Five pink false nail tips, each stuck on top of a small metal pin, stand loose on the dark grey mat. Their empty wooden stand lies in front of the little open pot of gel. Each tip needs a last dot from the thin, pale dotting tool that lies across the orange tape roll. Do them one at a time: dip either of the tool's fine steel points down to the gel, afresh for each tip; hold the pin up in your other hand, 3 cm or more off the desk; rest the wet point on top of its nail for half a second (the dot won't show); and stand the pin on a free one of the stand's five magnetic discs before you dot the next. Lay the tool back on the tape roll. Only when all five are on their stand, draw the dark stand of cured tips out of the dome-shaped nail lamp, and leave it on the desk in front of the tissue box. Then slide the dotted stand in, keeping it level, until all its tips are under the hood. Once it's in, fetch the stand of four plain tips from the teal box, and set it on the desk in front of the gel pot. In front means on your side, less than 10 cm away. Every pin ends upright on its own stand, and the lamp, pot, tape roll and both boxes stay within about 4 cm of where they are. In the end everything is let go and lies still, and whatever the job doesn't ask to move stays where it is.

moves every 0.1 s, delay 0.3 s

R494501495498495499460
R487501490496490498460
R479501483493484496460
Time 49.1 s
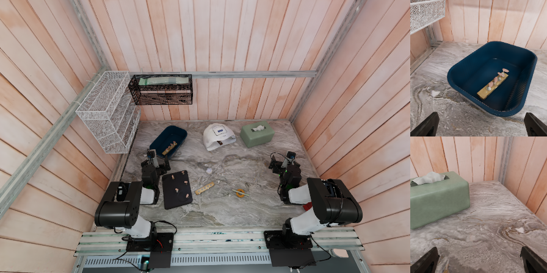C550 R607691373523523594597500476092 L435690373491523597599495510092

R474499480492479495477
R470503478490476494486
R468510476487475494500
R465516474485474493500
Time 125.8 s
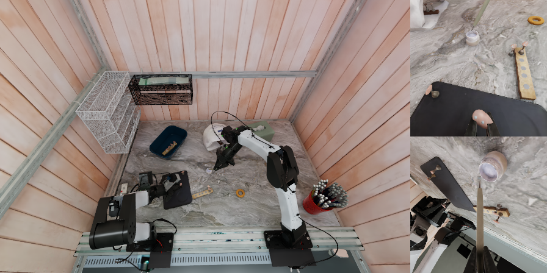C550 R513691352441569459580553474007 L468706339578546543547503412010

R504499503 L494510499
R504499503 L496507500499500498491
R504499502 L497506500
R503499501 L498507500
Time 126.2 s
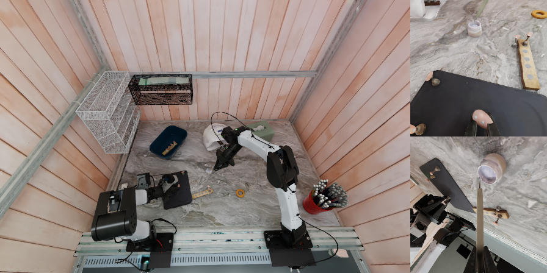C550 R513691353440570460580554475007 L466709338578547542547502412010

L498508500
R500499498 L499507499
R500499498 L500506498
R500499498 L500503498
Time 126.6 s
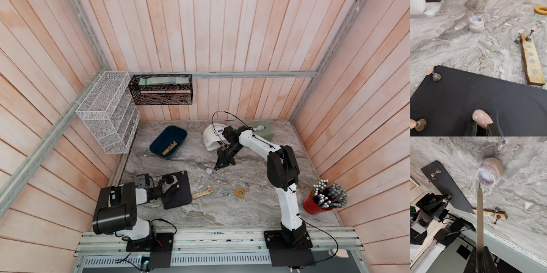C550 R514691354440570461580555475007 L465712338577547543548502412010

L501503497499500497491
L501503496498500497491
L501503495497500497491
L501504494496500497491
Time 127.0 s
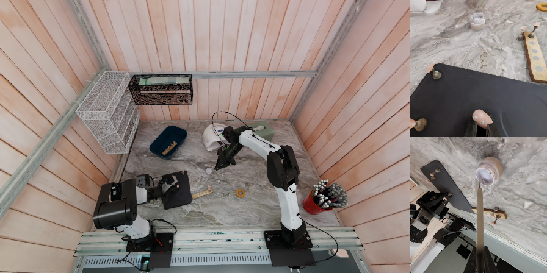C550 R514691353440569460580554475007 L465712339577546543547504412010

L501504494496500497491
L502503494496500497491
L502502495497500498491
L501501496
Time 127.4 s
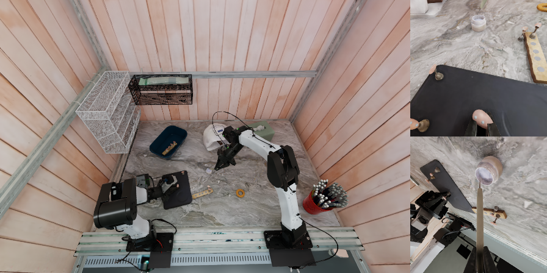C550 R514691353440569460580554475007 L464712340577546544547504412010

L500501498
hold
hold
hold
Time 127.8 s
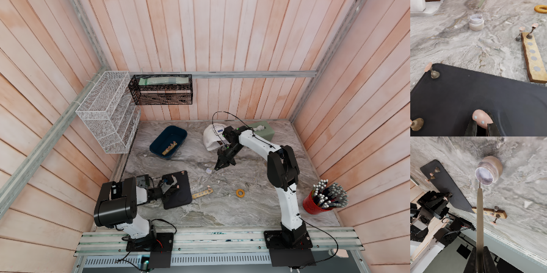C550 R514691353440569460580554474007 L465713338578545543547501412010

hold
hold
L500501500500500500523
L500500500500500500523
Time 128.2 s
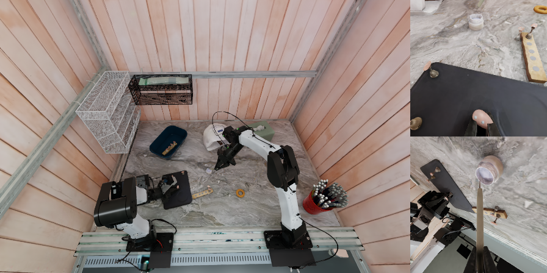C550 R514691353440569460580554474007 L465713338578545543547501412010

L500500500500500500518
hold
hold
hold
hold
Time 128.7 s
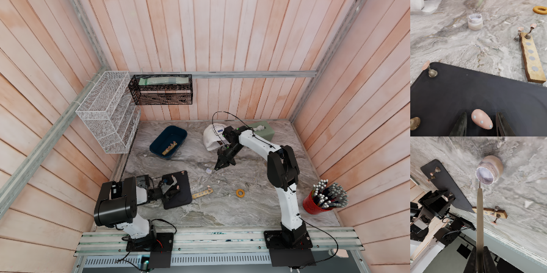C550 R514691353440569460580554474007 L465713338579545542547500412032

hold
L499499500
L498499500
L493494497
L488489494
L489473493
L495458493501502501500
L516462490499505503500
L533475486495507504500
L538492484491506505500
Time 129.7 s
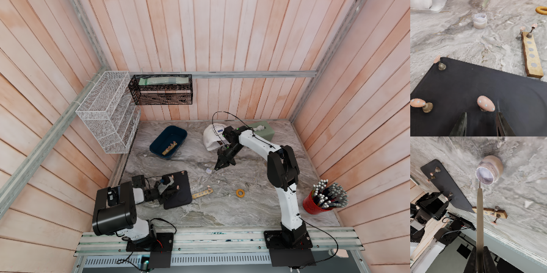C550 R514691353440569460580554474007 L460707337576546545550503413032

L537501487489503507500
L535505491489500509500
L534504495491500509500
L533507500494498510500
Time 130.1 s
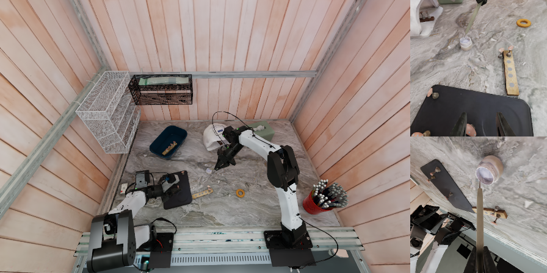C550 R514691353440569460580554474007 L470699334579548538540505409032

L532508505497497510500
L526505509500497509500
L520509513501496507500
L516509517503495505500
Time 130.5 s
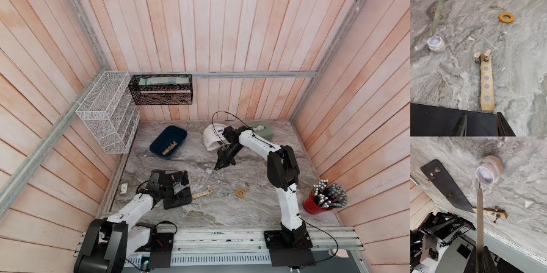C550 R514691353440569460580554474007 L484702327576560524532498405032

L516509517505496504500
L513502516506497502500
L510501516507497501500
L508502515506497500500
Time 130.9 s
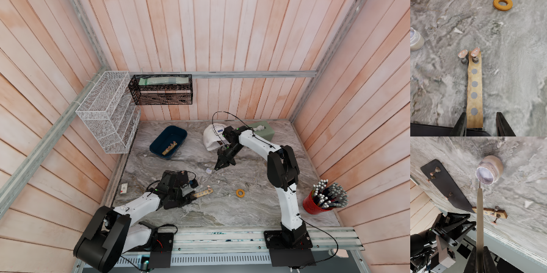C550 R514691353440569460580554474007 L489708326572567521532495405032

L509504512506498500500
L508504509505499500500
L507502508505499500500
L505503508505499500500
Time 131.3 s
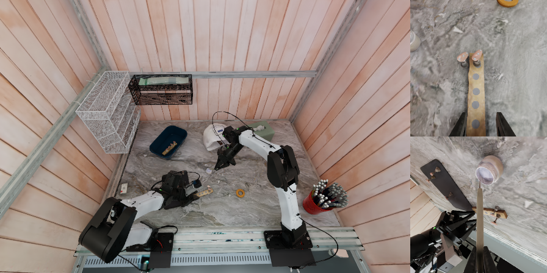C550 R514691353440569460580554474007 L492711328570568522533496406032

L504505507505499500500
L503507507504499500500
L503505505503499500500
L502504504503499501500
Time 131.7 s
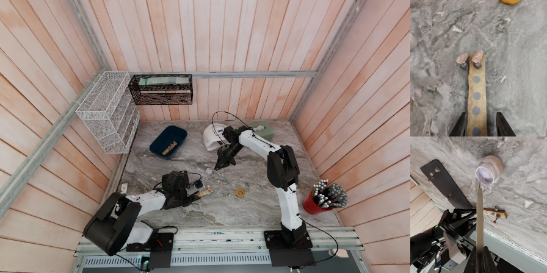C550 R514691353440569460580554474007 L493712328570567523533498405032

L503498506504499500500
L503497506504499500500
L503498505504499500500
L503498505504499500500
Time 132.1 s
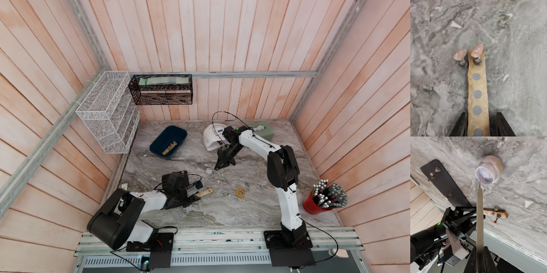C550 R514691353440569460580554474007 L493714328570568522533497406032

L502498505503499500500
L501499504
L500499502
L501500501
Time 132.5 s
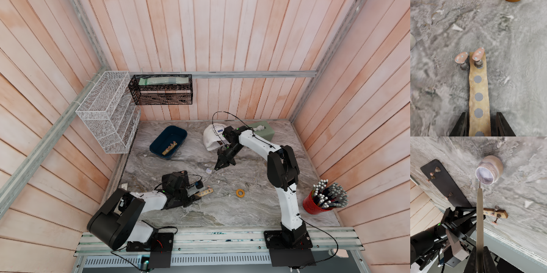C550 R514691353440569460580554474007 L493714329570567524533499406032

hold
hold
hold
hold
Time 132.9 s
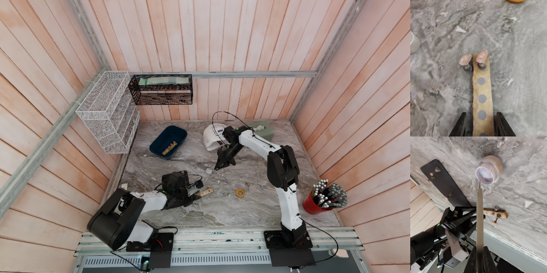C550 R514691353440569460580554474007 L493713330570567525534501406032

L500500500500500500468
L500500499500500500468
L500500499500500500479
L500500499500500500479
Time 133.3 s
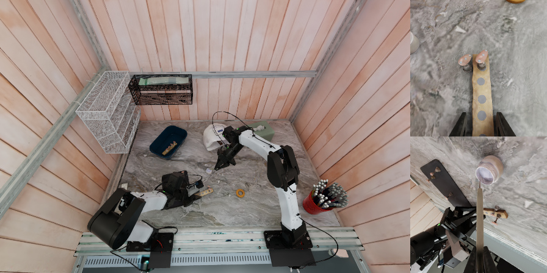C550 R514691353440569460580554474007 L493714330570567525534500406027

L500500499500500500479
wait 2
L500499499500502500490
L501499498500506500490
L501499497500509500490
L503498496500514500490
L503498496499517500490
L503498496499519500490
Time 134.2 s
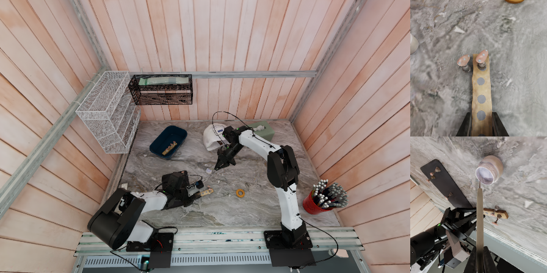C550 R514691353440569460580554474007 L494714329570567524531501405022

L503498493499520500490
L504499491499521499490
L503500490498521499490
L502501490498519499490
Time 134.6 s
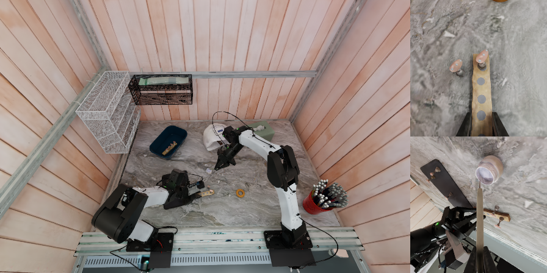C550 R514691353440569460580554474007 L495713329572568515519502402022

L501501489497518499490
L500501489497514499490
L499501490496510499490
L498500491496506500490
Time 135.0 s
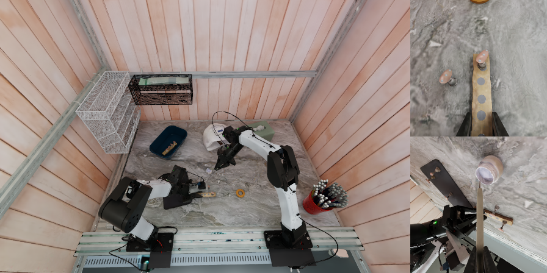C550 R514691353440569460580554474007 L496713329574568503502503400022

L498500492496504500490
L498500494496503500490
L498500495496502500490
L498500497497501500490
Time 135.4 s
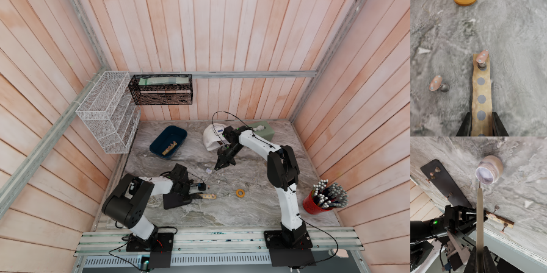C550 R514691353440569460580554474007 L497713328574567497493503400022

L498500498
hold
hold
hold
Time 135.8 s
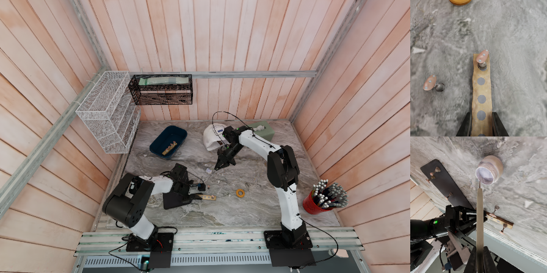C550 R514691353440569460580554474007 L496714326574567494491501400022

hold
L501500501500500500514
L501500501500500500510
L501500501500500499509
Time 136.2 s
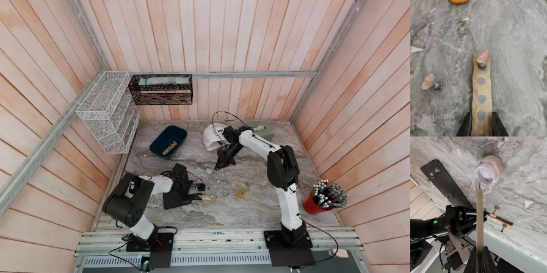C550 R514691353440569460580554474007 L496714326574567493491500400022

hold
L501498502
L501498502
L501497501
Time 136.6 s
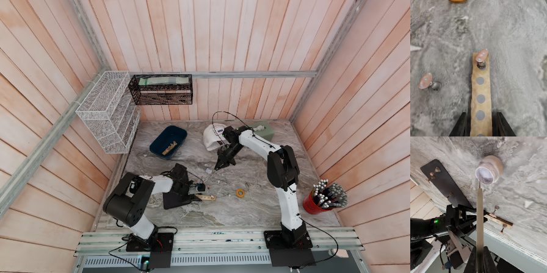C550 R514691353440569460580554474007 L496714326573567492491499400032

L501496501
L501492501
L501487501
L500480508501501496500
L499473515500501492500
L498478520500502488500
L498487516498503487500
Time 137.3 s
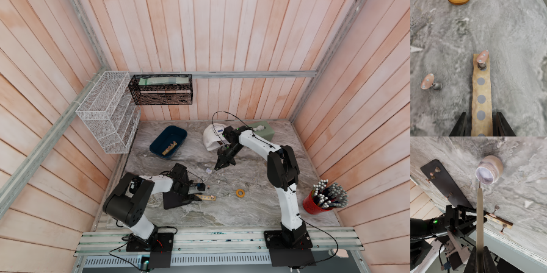C550 R514691353440569460580554474007 L496713326574567492491499400032

L499497509496504488500
L500499504496504490500
L502496502498504492500
L502495502499503493500
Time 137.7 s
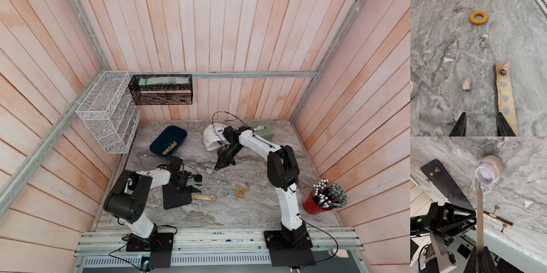C550 R514691353440569460580554474007 L495707335581558493491501400032

L501497502499503494500
L500498503498502494500
L499499505498502494500
L499498505498502493500
